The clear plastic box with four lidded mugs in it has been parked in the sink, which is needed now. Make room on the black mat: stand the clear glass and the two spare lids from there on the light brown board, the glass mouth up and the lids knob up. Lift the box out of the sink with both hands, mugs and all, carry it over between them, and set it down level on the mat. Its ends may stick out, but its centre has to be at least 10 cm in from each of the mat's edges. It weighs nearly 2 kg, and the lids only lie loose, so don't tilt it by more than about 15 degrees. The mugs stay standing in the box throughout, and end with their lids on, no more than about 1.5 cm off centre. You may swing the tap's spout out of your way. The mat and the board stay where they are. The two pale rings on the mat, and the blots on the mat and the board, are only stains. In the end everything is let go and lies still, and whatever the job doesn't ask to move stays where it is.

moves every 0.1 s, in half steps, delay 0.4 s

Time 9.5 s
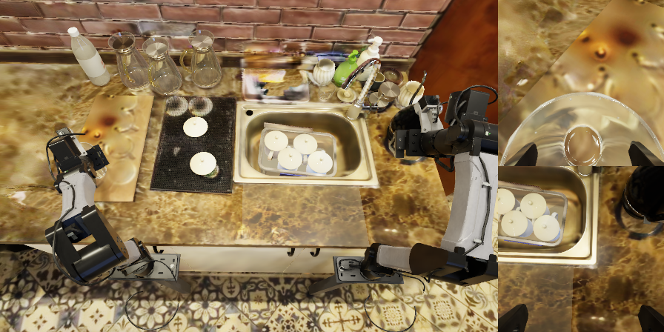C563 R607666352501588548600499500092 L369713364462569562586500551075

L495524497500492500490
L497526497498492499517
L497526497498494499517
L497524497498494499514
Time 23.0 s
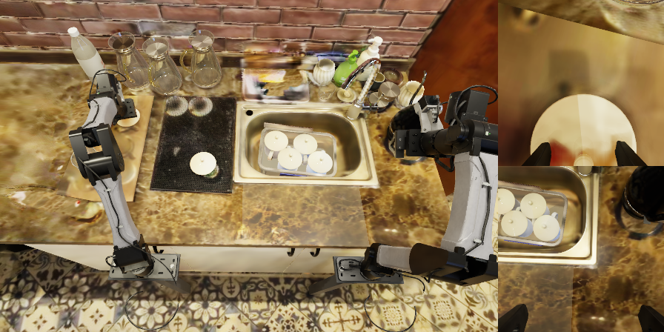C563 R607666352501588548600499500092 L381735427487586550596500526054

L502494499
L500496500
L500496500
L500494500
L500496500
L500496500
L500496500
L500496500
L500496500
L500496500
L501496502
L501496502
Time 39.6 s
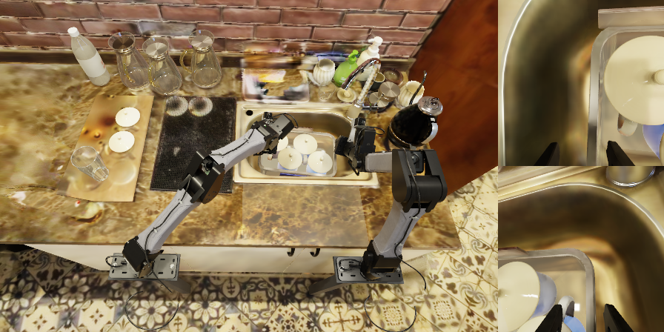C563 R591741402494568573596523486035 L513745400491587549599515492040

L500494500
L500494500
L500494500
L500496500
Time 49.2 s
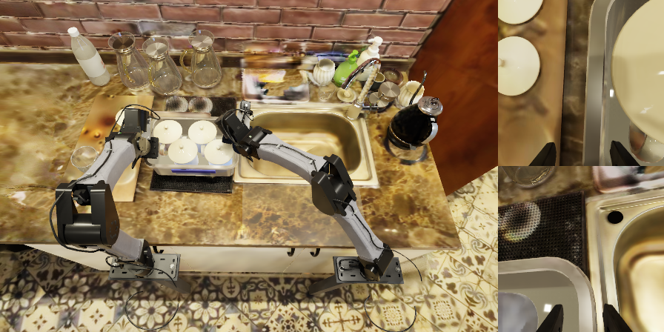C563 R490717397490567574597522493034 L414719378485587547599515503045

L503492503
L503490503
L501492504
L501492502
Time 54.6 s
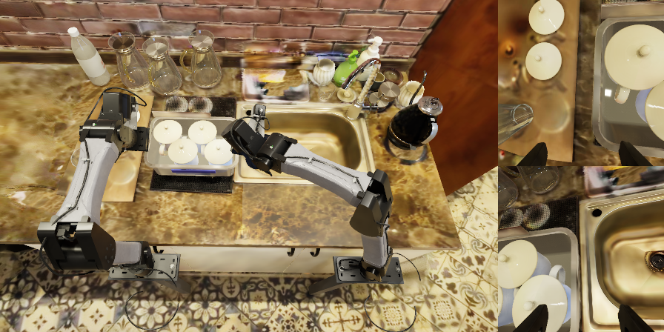C563 R499690372490566574597522494059 L414691369486586548599514503060

done
